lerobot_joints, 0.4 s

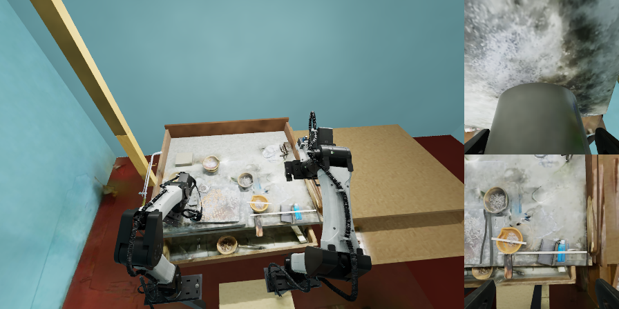R joints -13 78 99 -84 -6 -10, 278 -274 309, 47 0 -88, -2 -100 -1, 94. L joints -10 92 57 -52 -24 100, 281 250 63, 10 39 -92, -95 32 3, 93. Camera -128 5 878, 68 -5 -73, -8 -100 -1
{"right_j1.pos": -12.8, "right_j2.pos": 77.6, "right_j3.pos": 98.9, "right_j4.pos": -84.0, "right_j5.pos": -6.0, "right_j6.pos": -10.2, "right_grip.pos": 100, "left_j1.pos": -9.6, "left_j2.pos": 92.3, "left_j3.pos": 56.6, "left_j4.pos": -52.1, "left_j5.pos": -23.5, "left_j6.pos": 99.9, "left_grip.pos": 99}

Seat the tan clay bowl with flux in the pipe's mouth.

{"right_j1.pos": -0.5, "right_j2.pos": 81.5, "right_j3.pos": 91.3, "right_j4.pos": -68.1, "right_j5.pos": -4.0, "right_j6.pos": -4.4, "right_grip.pos": 44, "left_j1.pos": -6.4, "left_j2.pos": 86.8, "left_j3.pos": 70.6, "left_j4.pos": -71.3, "left_j5.pos": -21.5, "left_j6.pos": 90.7, "left_grip.pos": 100}
